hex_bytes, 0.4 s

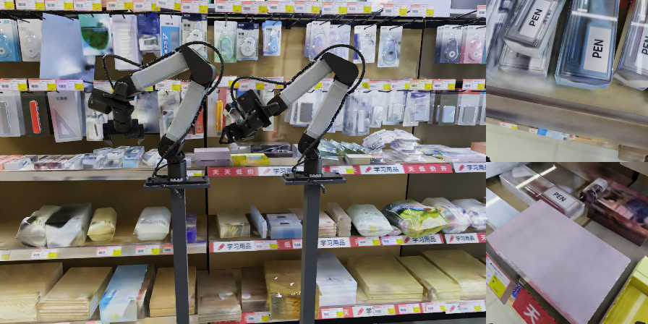R -50 220 1377, -62 52 58, 67 -4 74, 81. L -420 217 1300, -19 73 66, 96 -1 29, 92. Camera 329, 0 22 98, 100 0 0

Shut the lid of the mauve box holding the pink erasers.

8007FD7FF7FE7F58111F9800800800800800800023
